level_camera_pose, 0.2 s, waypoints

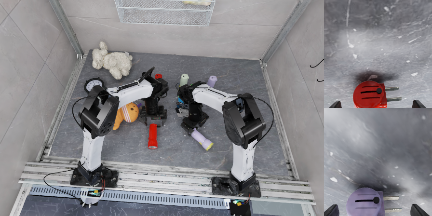R 164 813 347, 12 95 -29, 73 11 67, 78. L -32 801 374, 8 96 -28, 100 -8 0, 78. Camera 840, 0 87 50, 100 -1 0
R541703337512595471573511567078 L492700344508596472600492500078

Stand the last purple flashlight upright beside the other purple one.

R540704337510596474574510567070 L493704342507596473600492501070
